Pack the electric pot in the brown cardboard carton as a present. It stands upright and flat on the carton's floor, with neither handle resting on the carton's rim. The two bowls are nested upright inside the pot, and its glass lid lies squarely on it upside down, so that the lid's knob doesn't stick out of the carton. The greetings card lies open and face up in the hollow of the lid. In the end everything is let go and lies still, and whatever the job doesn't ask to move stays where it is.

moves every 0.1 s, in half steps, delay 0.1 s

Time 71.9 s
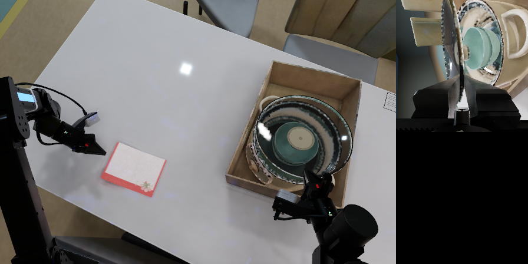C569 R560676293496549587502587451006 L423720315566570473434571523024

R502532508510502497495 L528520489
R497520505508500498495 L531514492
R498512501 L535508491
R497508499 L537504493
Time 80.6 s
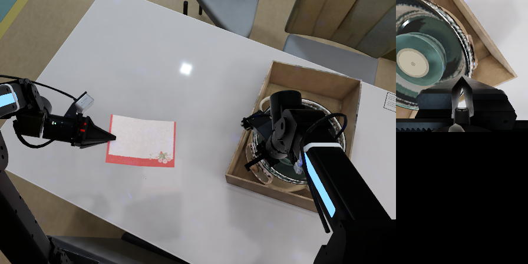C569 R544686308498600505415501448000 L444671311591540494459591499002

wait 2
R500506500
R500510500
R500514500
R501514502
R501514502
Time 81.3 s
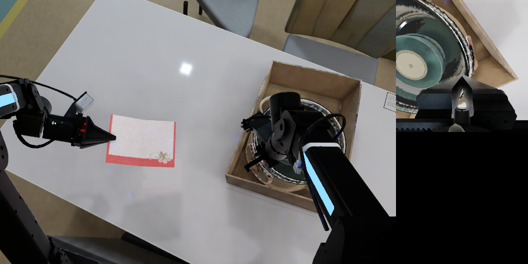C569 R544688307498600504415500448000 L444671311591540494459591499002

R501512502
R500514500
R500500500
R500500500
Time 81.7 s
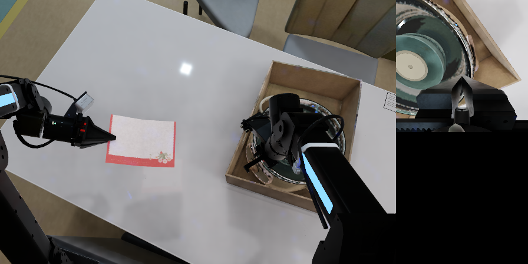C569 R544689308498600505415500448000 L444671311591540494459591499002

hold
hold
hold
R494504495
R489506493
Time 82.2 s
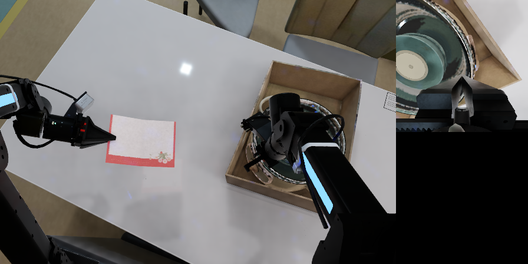C569 R544689308498600505414500448000 L444671311591540494459591499002

R487506492
R487502492
R490498495
R490498495
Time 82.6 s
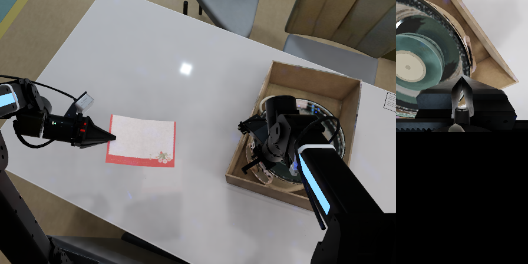C569 R542690307498600505415501447000 L444671311591540494459591499002

R492490496
R495480497
R499442496
R501408496
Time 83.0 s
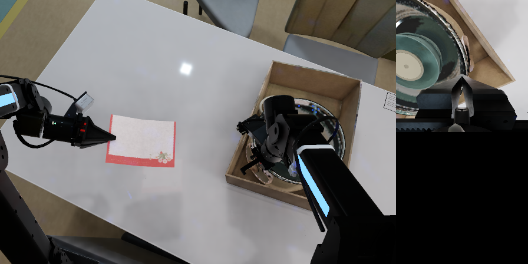C569 R542689306498600504415500447000 L444671311591540494459591499002

R514414479503502501514
R526438463500502500508
R535460451497500499510
R541466450
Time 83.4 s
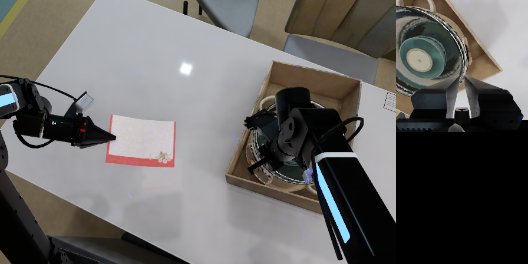C569 R544673302497600505415500448009 L444671311591540494459591499002

R541466452502498499510
R540466454502498499507
R540466452500498500511
R540466452500500500508
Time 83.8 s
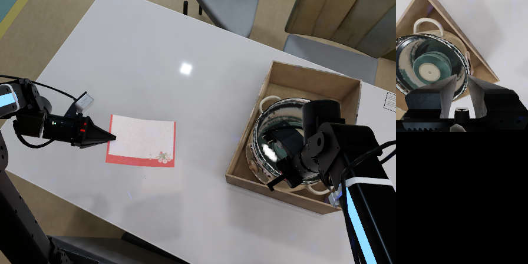C569 R553667293498600505414500448020 L444671311591540494459591499002

R534468454500500500511
R530474461502498499507
R524478470
R513486481
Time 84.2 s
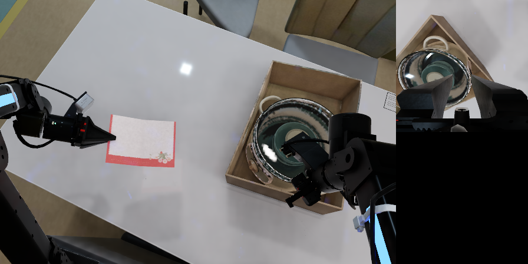C569 R559662285498600505414501449032 L444671311591540494459591499002

R510488484501498502508
R510488484501500502508
R512486484
R510488486
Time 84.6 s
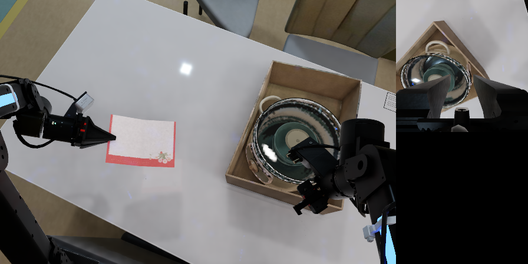C569 R561660282497600504415500448039 L444671311591540494459591499002

R509490489
R509490489
R508488487
R507490489
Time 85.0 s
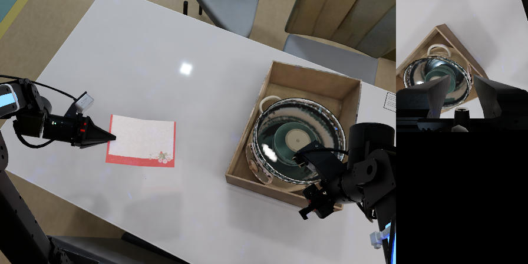C569 R563659279497600504414500448039 L444671311591540494459591499002

R503492495
R499496498
R499496498
R499496498
R500494500
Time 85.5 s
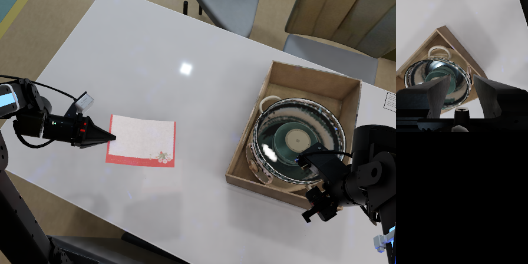C569 R564659278497600504415500448039 L444671311591540494459591499002

hold
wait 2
R512498524504514501500
R524500545508530504500
R532504557508542506500
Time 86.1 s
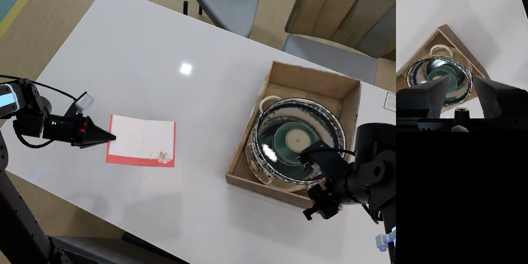C569 R565658281497600506413500452039 L444671311591540494459591499002

R531506559509544508500
R529510560509544508500
R529514558509544508500
R530518558509544508495
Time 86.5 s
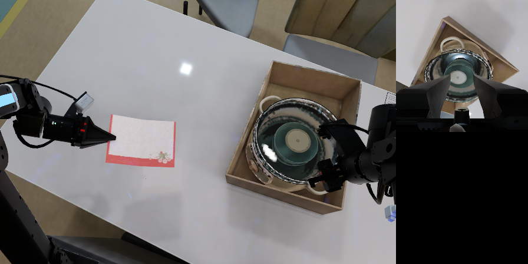C569 R572659291495599512403498476039 L444671311591540494459591499002

R530520558511546507495
R530524558510546505492
R530528558510546505494
R530530558508544506493
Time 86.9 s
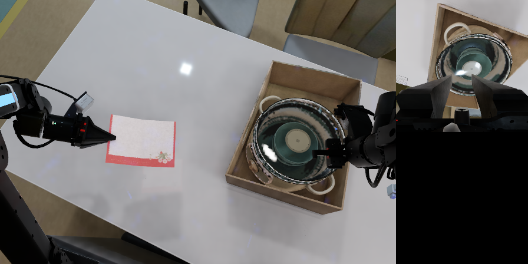C569 R578663301495598519400494503032 L444671311591540494459591499002

R530530558509544508495
R532530557511546507493
R532532557510546505495
R532532557510546505493
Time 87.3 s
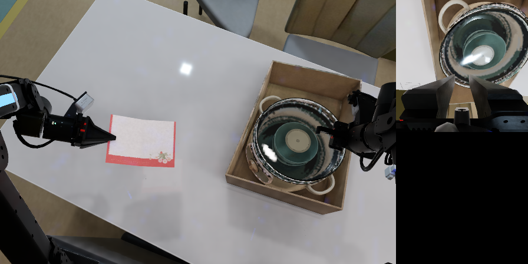C569 R583669310496597525405489529023 L444671311591540494459591499002

R532532557508546506495
R534532554508546506492
R536532554508546504494
R536532554508546504493
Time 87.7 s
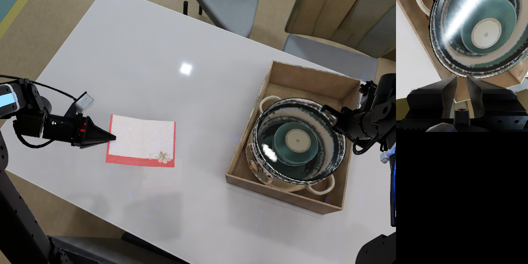C569 R589675320499595531417482552014 L444671311591540494459591499002

R537534553508546504500
R537536551508546504500
R537536551508546504500
R536536549507544502492
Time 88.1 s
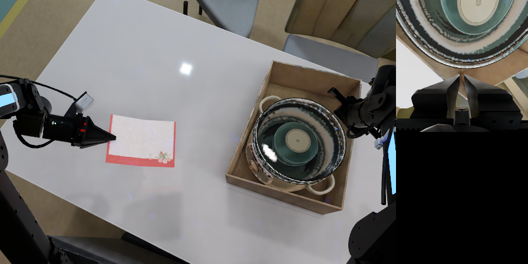C569 R594680330503593536434475571008 L444671311591540494459591499002

R535536544507542502492
R524542524503530501500
R516548510500518500500
R511534503499510496500
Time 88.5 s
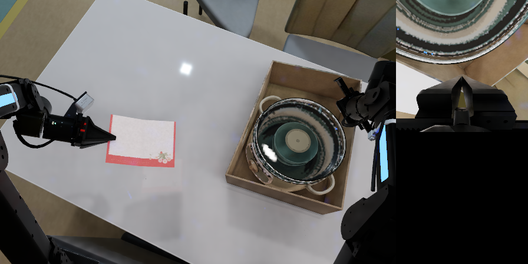C569 R598687336508592538451470582000 L444671311591540494459591499002

R508530500499506496500
R506532498498504494500
R506528498
R501518497
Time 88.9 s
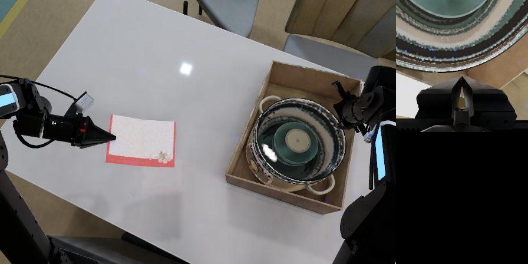C569 R598691336508592538452470583000 L444671311591540494459591499002

R496510495
R497506497
R494504495
R491506492
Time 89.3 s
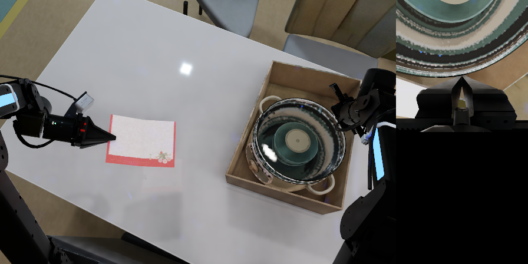C569 R597692335509592538453471583000 L444671311591540494459591499002

R491506492
R487508492
R484510490
R485510492
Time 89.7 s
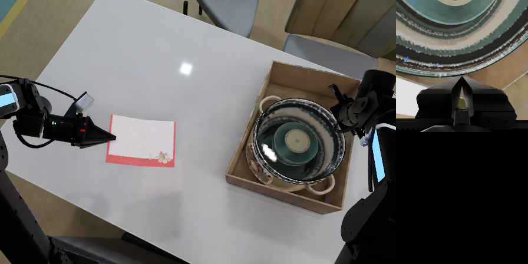C569 R597692334511592538453471583000 L444671311591540494459591499002

R490510495
R490512495
R490512495
R490512495
R490512495
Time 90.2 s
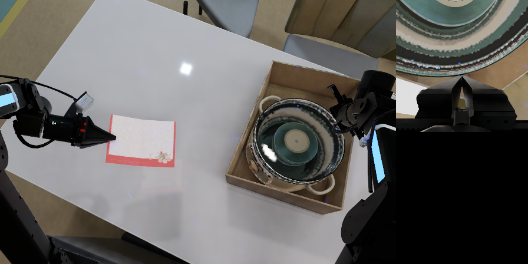C569 R596691334512592538453471583000 L444671311591540494459591499002

R490512495
R492510496
R492508496
R492508496
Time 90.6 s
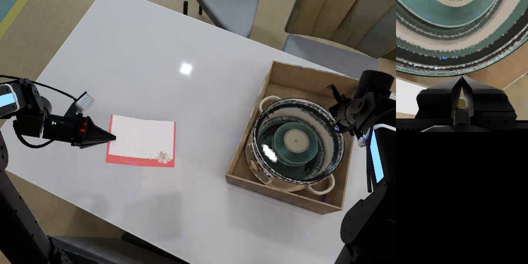C569 R596692334513591538453472584000 L444671311591540494459591499002

R503502501 L525484501500498500499
R510494505 L551468501
R513492507 L552466505499496498499
R515462500 L546482507499494498499
R517432495 L545496505
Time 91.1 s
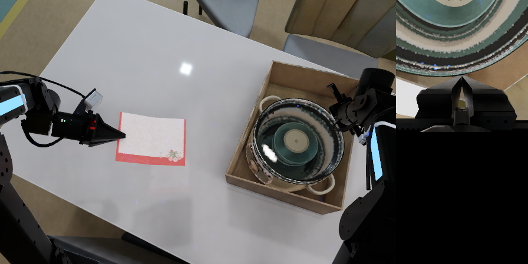C569 R596692334510593536454473584000 L452667311591541495459591498002

R521414493 L549498508
R526408488506502494514 L553496509502494499499
R526410477506502492507 L559496509501494497499
R525432480506502492500 L547496510
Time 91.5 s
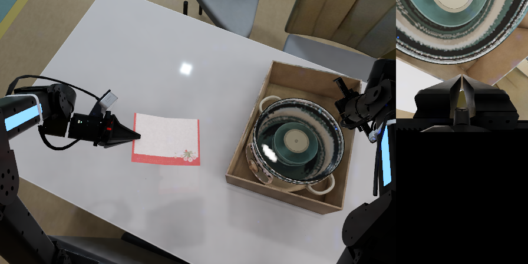C569 R594680331507593535453472584005 L461667311591541496459591497002

R523446468506502492506 L550496512501494497499
R519454452506502492509 L561496508502494499499
R519448446508502491516 L573494513504494499499
R523442451510502491511 L572496517504492501499
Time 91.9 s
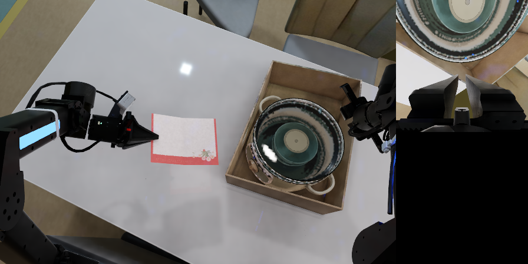C569 R593673322506594533453473584015 L472667310592540498460592495002

R520446450510502491516 L572496517503492501499
R519450446510502491511 L572494517504492501499
R519450446510502491516 L572494515504492501499
R519448448510502491511 L572494515504492501499
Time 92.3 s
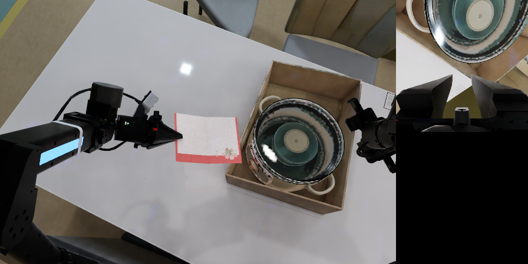C569 R592666309506594534453472584035 L486667311592540500460591494002

R519450448507502489516 L572494517504492499499
R517450447507502489511 L572498515504490499499
R517456453506502492512 L574494517506490498499
R518462463506502492507 L575492519506490498499
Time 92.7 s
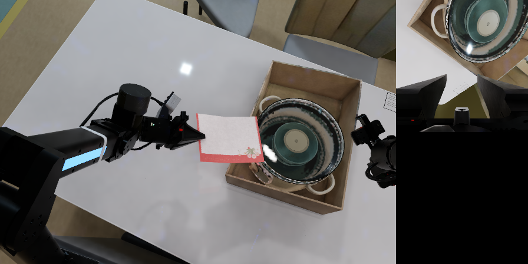C569 R592660298507593535453472584054 L500667311591541502459591492002

R520472483506502492500 L575492519506492498499
R520478498505502490500 L574492517506492498499
R520482504507502489500 L574492517506492498499
R522482504507502489500 L574492517506490498499
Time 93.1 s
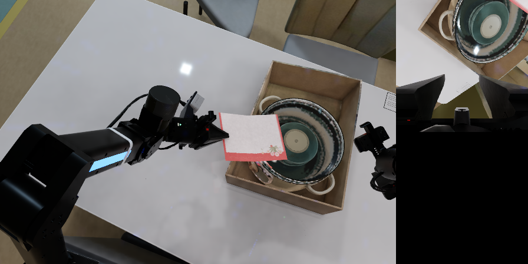C569 R591658294506593535453472584059 L514668312591541504459591492002

R525480507507502489500 L574492517506490498499
R524480509507502489500 L574492515505490496499
R521484506506502492500 L574492515505490496499
R513490502503502495500 L574492515505492496499
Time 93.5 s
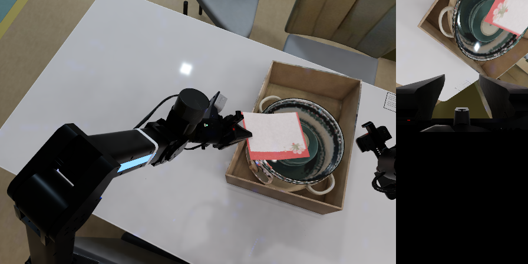C569 R593656294509593537453471583059 L528668313591541507459591491002

R507494502 L574494515505492496499
R503498501 L574500515504492499499
L567510513504492499499
L558518511504492499499
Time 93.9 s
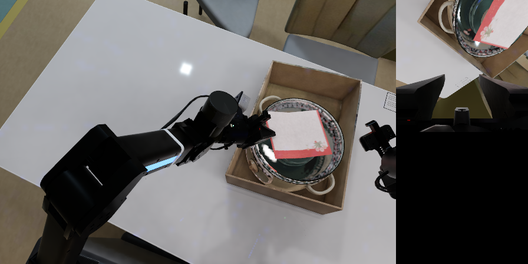C569 R594655294510592537453471583059 L541668313591541509460591491002

L535528510503492497499
L516530512503494497499
L506522513505494496499
L506514513505496496499
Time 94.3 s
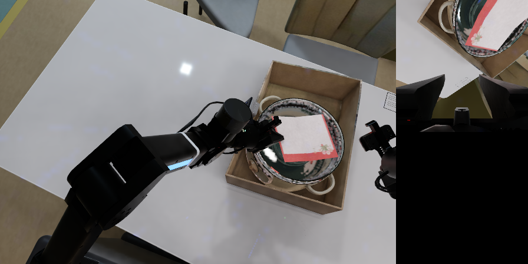C569 R594655294510592537453471583059 L548676313590542510459590489002

L505500511506496494499
L505496509505496494499
L505502509504496501516
L504516507503496510516
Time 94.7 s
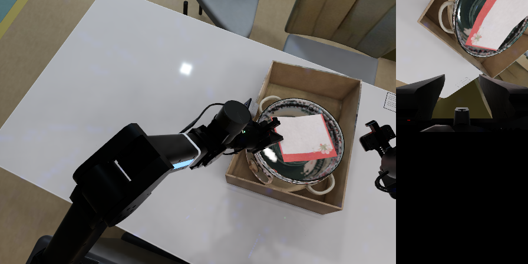C569 R594655294510592537453471583059 L548677314590542511460591489003

L502526508502498520517
L500528506500498527507
L495528506498498534506
L493530504498498540500
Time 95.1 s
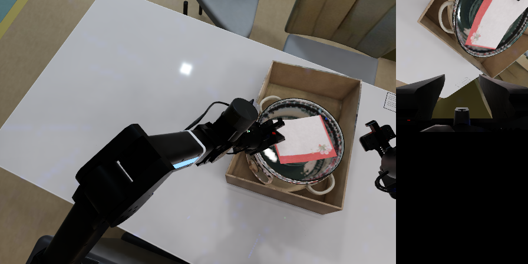C569 R594655294510592537453471583059 L548681314584554510448584487022

L489530504498498540500
L484528503499498538500
L475518501501498525500
L469504501504498511500
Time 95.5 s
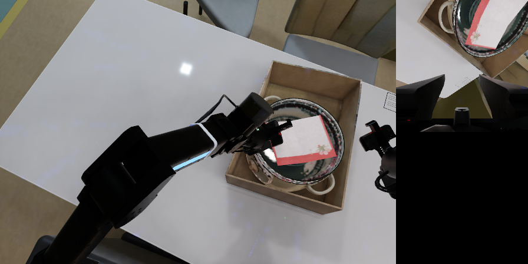C569 R594655294510592537453471583059 L547685313569572507429569485024

L468476504
L469454508
L468438506506498498511
L465432502506498498511
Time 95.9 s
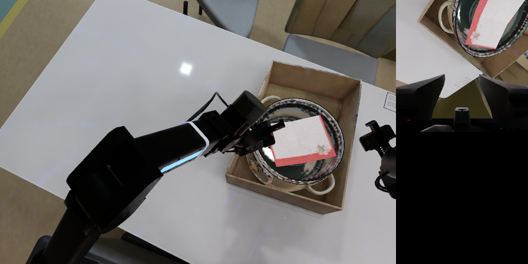C569 R594655294510592537453471583059 L541681312566575507427566485027

L463434501504498499506
L461434502504500499513
L460434500504500499513
L462436499504500499507
